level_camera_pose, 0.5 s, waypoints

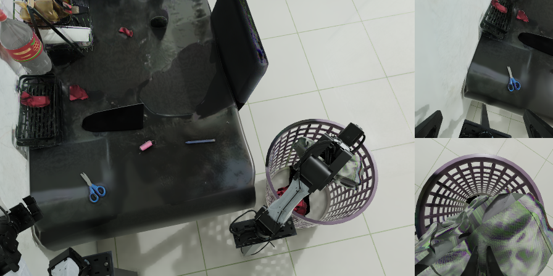R 455 1299 479, 31 91 29, 69 0 -73, 9. L -535 943 193, -32 77 56, 87 0 49, 95. Camera 1269, -3 92 39, 100 3 0
R614825370531591529569500427009 L366736298468577556587500549095

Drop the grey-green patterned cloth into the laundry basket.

R613826368529592527570499429000 L366736298469577556587500549095
